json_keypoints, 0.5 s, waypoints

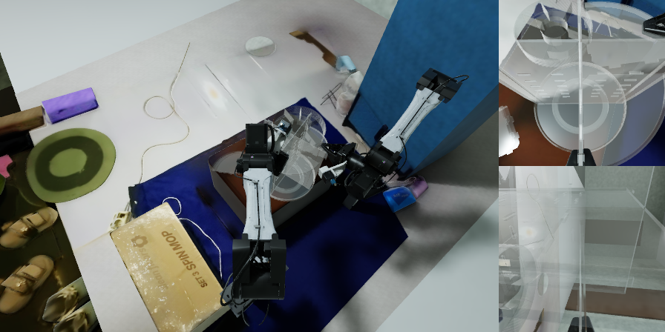R 149 -137 237, 98 11 -13, 13 3 99, 4. L 208 33 284, 16 -70 -70, -97 -23 0, 4. Camera -99 420 1023, 39 -34 -86, -66 -75 0
{"right": {"points": [30.6, -151.0, 252.8, 147.2, -137.7, 224.9, 150.3, -137.0, 248.4]}, "left": {"points": [188.4, 116.5, 367.9, 195.8, 30.3, 283.9, 219.6, 35.9, 283.9]}}

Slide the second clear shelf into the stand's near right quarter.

{"right": {"points": [38.1, -136.1, 249.0, 155.8, -127.5, 225.0, 158.1, -127.0, 244.9]}, "left": {"points": [188.7, 115.9, 365.4, 197.9, 31.9, 279.6, 217.3, 36.6, 279.4]}}
